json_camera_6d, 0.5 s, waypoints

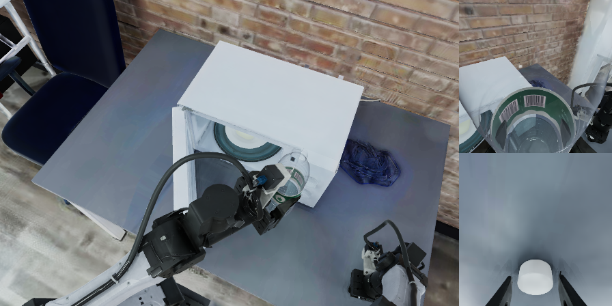R 356 377 880, -2 51 86, 97 20 -10, 45. L 109 68 633, 83 -35 44, 53 74 -42, 55. Camera 971, 0 -49 -87
{"right": {"position": [0.356, 0.377, 0.880], "rotation": [0.225, -0.837, 0.498, 0.974, 0.201, -0.102], "gripper": 0.045}, "left": {"position": [0.109, 0.068, 0.633], "rotation": [0.179, -0.576, -0.798, 0.529, 0.740, -0.415], "gripper": 0.055}}

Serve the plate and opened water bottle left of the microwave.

{"right": {"position": [0.336, 0.337, 0.847], "rotation": [0.108, -0.892, 0.438, 0.992, 0.070, -0.102], "gripper": 0.046}, "left": {"position": [0.045, 0.019, 0.646], "rotation": [0.128, -0.600, -0.790, 0.724, 0.601, -0.339], "gripper": 0.014}}
